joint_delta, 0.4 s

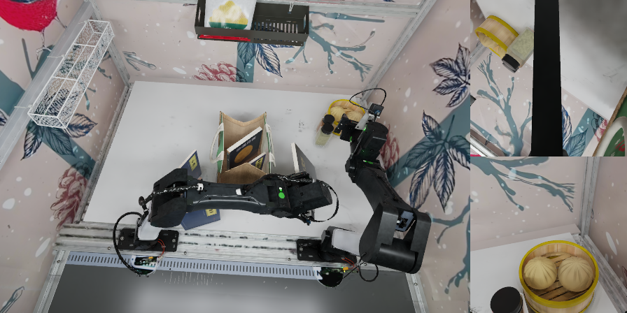R joints -11 73 39 20 3 3, 407 -394 216, 94 -23 -25, -25 -97 -4, 93. L joints -83 115 98 -33 -46 95, 191 -181 190, 77 -33 -55, -6 82 -57, 13. Camera -147 23 889, 49 0 -87, 5 -100 3

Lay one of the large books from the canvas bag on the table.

L536348479507488454487
